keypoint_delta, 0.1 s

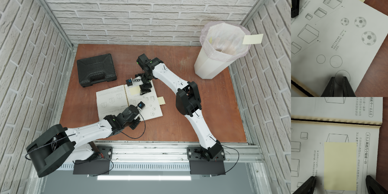R -26 813 397, -39 91 -14, -33 0 94, 78. L -37 814 212, 39 83 40, 72 0 -69, 15. Camera 844, 1 92 38, 100 -2 0

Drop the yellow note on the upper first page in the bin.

R500509501504501494502504503 L496507497488508497494507491
